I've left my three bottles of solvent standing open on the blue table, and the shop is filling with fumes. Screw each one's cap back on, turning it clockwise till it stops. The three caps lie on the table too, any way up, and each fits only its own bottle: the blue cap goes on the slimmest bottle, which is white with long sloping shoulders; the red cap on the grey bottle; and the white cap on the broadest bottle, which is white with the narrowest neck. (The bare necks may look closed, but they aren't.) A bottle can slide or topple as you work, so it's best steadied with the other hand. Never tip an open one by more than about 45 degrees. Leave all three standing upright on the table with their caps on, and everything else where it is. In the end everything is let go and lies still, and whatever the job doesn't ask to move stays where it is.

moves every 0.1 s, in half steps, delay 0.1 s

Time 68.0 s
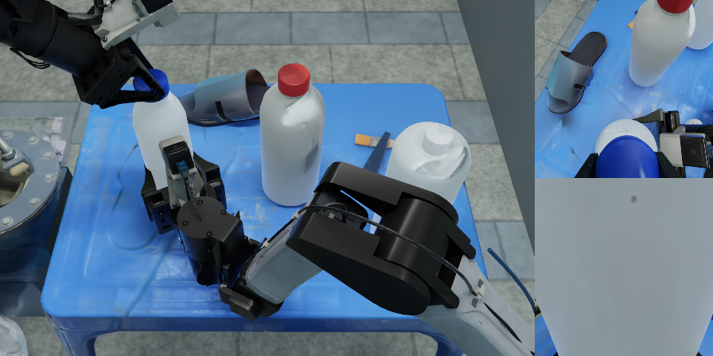C555 R462660372459502591591501541064 L465622371559577527542500409041

L501510498500524500505
L504512499502534501500
L507512496504548499500
L507512496504558499500
L507512496507564498500
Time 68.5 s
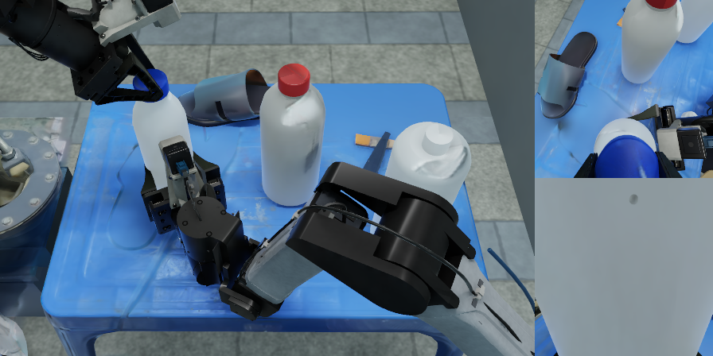C555 R462660372459502591591501541064 L465622370561578517531497405042

L507512496509566496500
L509512496511550497500
L506512500511534497500
L506512500508520500500
L506512500504514499500
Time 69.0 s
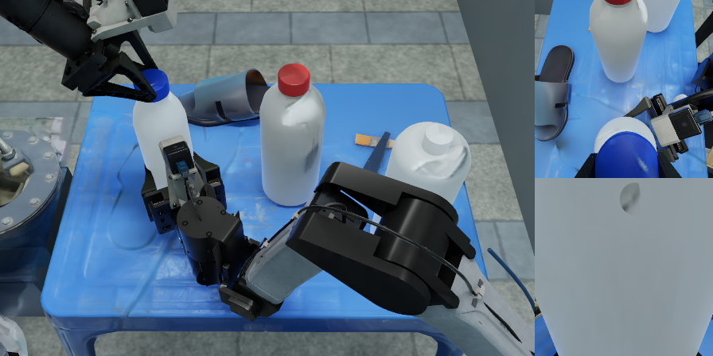C555 R462660372459502591591501541064 L464622370565576502505498400041

L506512500504512501500
L506512500502512501500
L504512499502510501500
L504512499501508502500
L502512501
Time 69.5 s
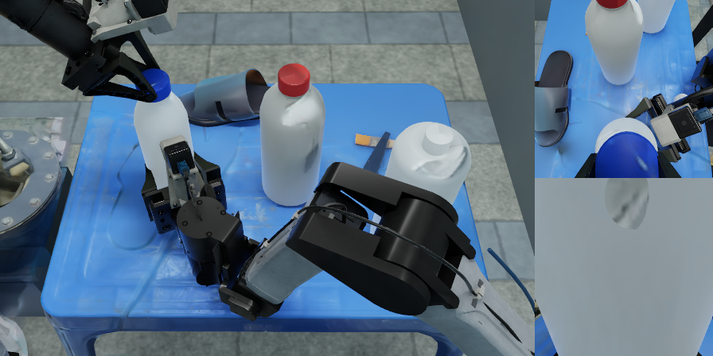C555 R462660372459502591591501541064 L465622370566575501502500400041

L502512501
L500512500
L500512500
L500512500
L500512500
L500512500
L500512500
L500506500499502504490
L500502500
